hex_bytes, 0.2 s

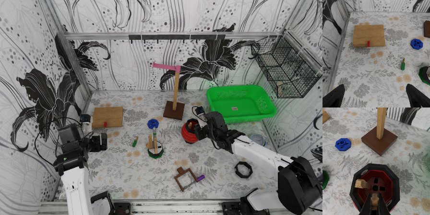R 178 764 495, -34 65 68, 90 1 44, 10. L -292 678 387, 0 67 74, 100 0 0, 91. Camera 919, 0 78 63, 100 0 0

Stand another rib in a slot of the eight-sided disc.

7E78377F395C80A6D4FFF80080080080080080001D
